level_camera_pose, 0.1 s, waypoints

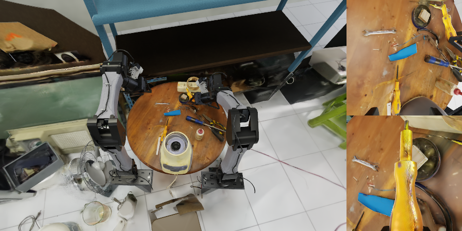R 109 865 549, -57 76 33, 82 50 27, 28. L -142 722 511, 50 84 20, 87 -49 -9, 47. Camera 958, -1 89 46, 100 1 0
R527716387443576533582550527028 L464681378550584520587451491047

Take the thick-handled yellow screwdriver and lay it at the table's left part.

R512703387439562550573569504012 L477683384570572503572431497048
